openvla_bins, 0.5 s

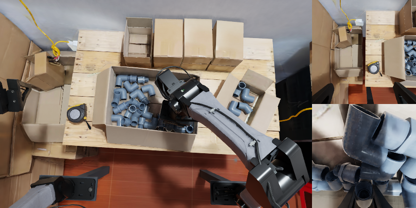R 54 58 715, -14 35 93, 97 23 6, 26. L -350 -39 469, 1 -31 95, 100 3 0, 92. Camera 753, 0 -21 -98

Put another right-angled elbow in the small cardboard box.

129 115 89 133 124 130 53 128 128 128 128 128 128 255
